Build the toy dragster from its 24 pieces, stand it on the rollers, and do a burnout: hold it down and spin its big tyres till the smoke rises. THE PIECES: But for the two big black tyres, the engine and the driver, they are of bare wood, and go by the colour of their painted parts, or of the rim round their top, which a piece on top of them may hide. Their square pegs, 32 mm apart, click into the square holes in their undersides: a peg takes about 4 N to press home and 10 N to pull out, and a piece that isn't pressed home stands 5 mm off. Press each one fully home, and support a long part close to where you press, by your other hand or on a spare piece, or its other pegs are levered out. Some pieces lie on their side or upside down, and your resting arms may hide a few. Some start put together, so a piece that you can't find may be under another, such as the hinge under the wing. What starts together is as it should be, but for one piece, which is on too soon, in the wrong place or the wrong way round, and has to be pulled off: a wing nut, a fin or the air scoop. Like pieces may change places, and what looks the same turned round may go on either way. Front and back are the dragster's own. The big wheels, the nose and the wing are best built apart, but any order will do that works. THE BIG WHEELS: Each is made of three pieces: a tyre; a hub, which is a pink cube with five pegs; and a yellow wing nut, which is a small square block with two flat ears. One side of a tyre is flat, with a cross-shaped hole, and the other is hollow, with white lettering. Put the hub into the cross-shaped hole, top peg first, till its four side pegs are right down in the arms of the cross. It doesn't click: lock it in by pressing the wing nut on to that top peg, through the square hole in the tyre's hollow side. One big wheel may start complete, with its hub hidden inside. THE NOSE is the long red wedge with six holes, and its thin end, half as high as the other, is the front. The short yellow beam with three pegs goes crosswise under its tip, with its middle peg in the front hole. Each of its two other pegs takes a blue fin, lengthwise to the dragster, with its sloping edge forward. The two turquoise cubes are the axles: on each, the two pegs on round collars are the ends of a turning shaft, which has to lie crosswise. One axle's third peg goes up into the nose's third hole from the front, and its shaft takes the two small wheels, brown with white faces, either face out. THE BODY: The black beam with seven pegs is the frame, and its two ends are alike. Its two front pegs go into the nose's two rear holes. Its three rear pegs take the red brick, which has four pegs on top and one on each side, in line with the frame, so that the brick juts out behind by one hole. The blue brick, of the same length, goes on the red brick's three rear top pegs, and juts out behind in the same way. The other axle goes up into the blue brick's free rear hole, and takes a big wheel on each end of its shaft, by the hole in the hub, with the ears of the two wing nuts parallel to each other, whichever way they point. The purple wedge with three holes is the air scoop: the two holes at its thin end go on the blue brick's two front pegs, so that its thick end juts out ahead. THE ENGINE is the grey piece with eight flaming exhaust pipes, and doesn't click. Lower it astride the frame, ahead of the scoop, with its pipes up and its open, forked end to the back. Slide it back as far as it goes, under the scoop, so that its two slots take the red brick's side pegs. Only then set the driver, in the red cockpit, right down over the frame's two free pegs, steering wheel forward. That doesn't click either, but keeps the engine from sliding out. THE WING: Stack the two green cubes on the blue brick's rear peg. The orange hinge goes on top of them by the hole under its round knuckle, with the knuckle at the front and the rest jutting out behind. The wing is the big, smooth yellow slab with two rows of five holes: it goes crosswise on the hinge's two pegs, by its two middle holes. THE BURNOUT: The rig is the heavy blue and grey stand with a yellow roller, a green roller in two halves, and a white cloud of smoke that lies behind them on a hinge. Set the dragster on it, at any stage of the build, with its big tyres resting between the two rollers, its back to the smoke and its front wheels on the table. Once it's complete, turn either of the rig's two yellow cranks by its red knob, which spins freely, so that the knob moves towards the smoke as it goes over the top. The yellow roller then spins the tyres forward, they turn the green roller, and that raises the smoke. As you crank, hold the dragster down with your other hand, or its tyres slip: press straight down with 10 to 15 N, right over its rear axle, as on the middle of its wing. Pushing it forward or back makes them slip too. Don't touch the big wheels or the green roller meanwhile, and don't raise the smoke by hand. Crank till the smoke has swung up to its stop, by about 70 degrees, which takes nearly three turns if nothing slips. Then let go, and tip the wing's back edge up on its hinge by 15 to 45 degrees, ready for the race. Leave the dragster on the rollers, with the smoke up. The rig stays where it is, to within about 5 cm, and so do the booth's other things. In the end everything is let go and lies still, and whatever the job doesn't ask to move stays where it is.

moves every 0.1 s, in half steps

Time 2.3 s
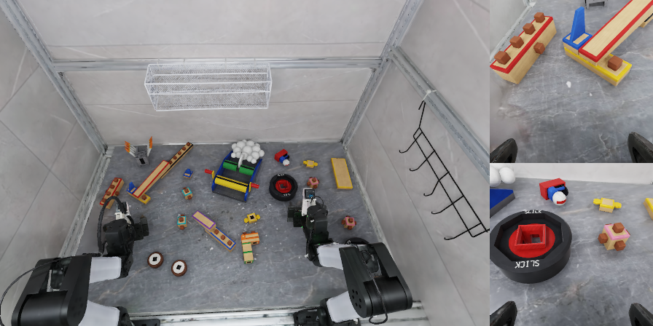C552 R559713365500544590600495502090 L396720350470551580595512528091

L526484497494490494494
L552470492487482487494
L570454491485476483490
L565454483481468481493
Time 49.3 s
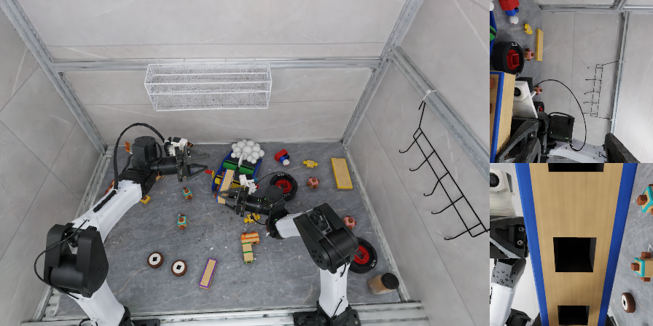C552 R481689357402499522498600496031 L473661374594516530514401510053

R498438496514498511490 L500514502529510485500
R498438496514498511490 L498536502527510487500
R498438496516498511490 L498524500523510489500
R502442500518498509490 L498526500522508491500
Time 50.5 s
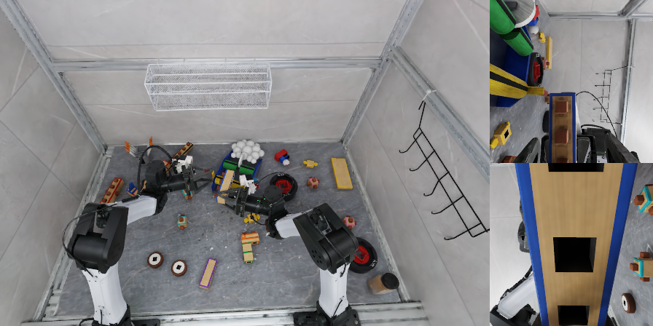C552 R480689357403500523498600494031 L475687378594509533507401508053

R504456504522500505490 L522470505522504497500
R506456504520500505490 L518466507522504497500
R504456504520500507490 L516462509522502497500
R504456504520500507490 L520464509522504495500
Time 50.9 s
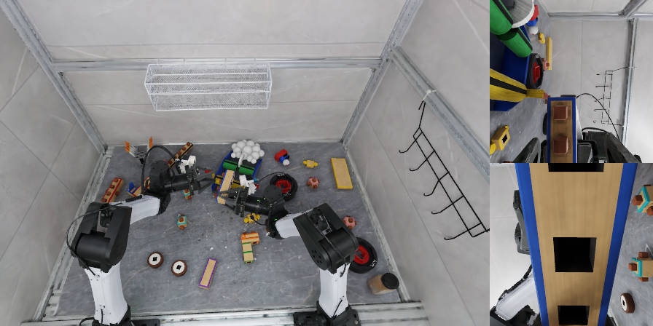C552 R480690357403500523499600494031 L477688378594509533507401507053

R506454504522500507490 L518466505520504495500
R504454504522500507490 L518468507520504497500
R504454504522498507490 L518464507520504497500
R504454504522498507490 L514462507522504497500
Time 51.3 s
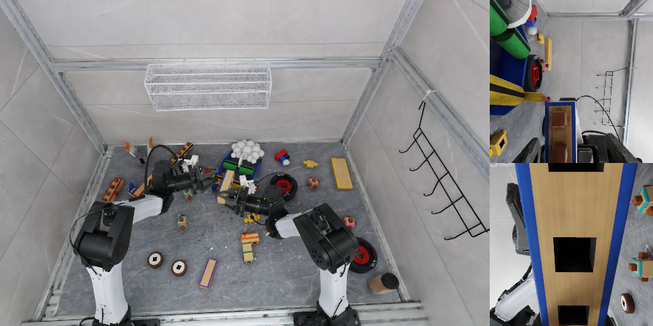C552 R480690358403500523499600494031 L479687379594509533507400506053

R504454504522498507490 L510468504520506497500
R504454504522498507490 L506472502518504497500
R504454504522498507490 L504472500518504497500
R504458502520498507490 L504468500518506497500
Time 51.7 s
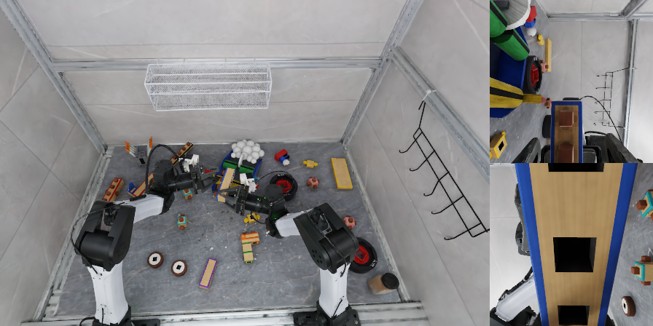C552 R481688359403498524498600497031 L480687380594509534507400506053

R504466498516498505490 L504468500518506497500
R502474494510498504490 L504468498518506497500
R500478494508498502490 L504468498518506497500
R500478494508500502490 L504468498518506497500
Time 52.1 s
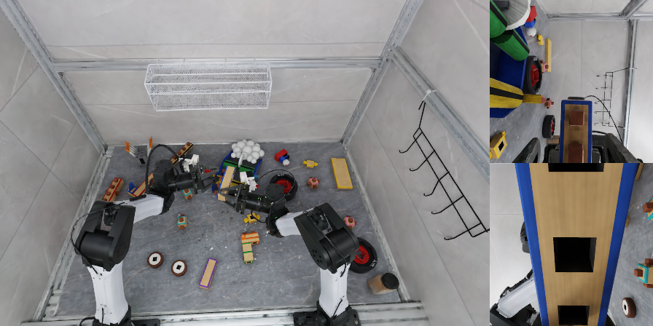C552 R481687359403497523497600500031 L480687380594509534507400506053

R500480494508500502490 L504468498518506497500
R502480496506500502490 L504468498518506497500
R502480496506500502490 L504470498518506497500
R500480494506500502490 L504474498516506497500
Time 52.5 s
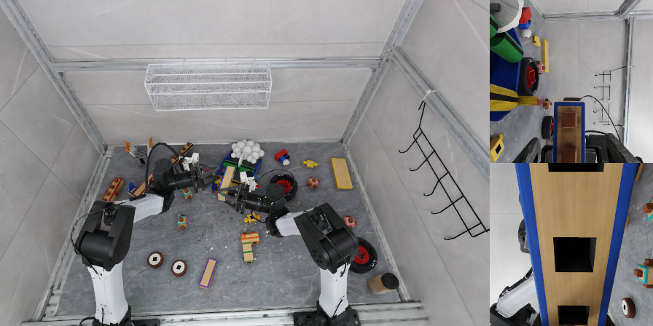C552 R481687359403497523497600501031 L480685380594507533506400502053

R500480494506500502490 L504484496512504499500
R502480496506500502490 L502490496508504498500
R502480496 L502494496506504498500
R500480494 L502494496506504500500
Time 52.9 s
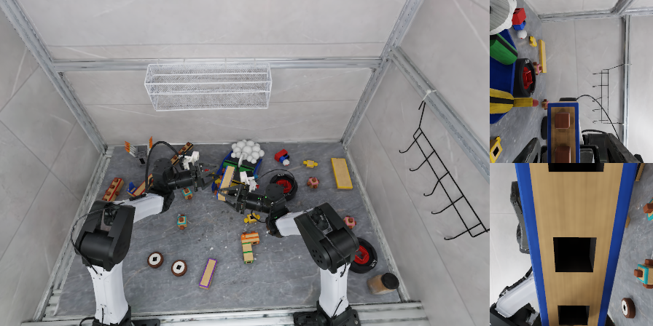C552 R481687359403497523497600501031 L480684380594505533506400500053

R500480494 L502496496
R502480496 L502498496
R500482496 L502498496
R500482496 L502498496
R500482496 L502498496
R500482496 L502498496
R500482496 L502498496
R500482496
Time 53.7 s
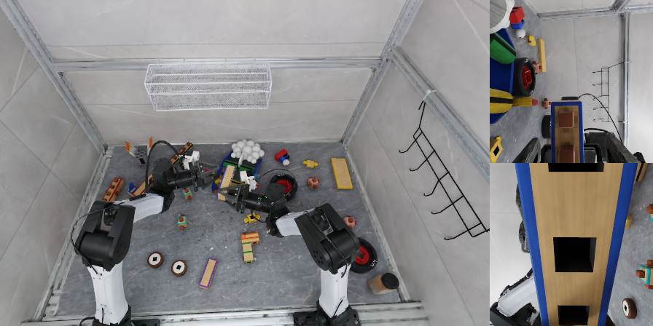C552 R481685359403496523497600502031 L480684380595505532506400499053

R500488496
R500496498
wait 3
L471498513500494498500
L443498523500486500500
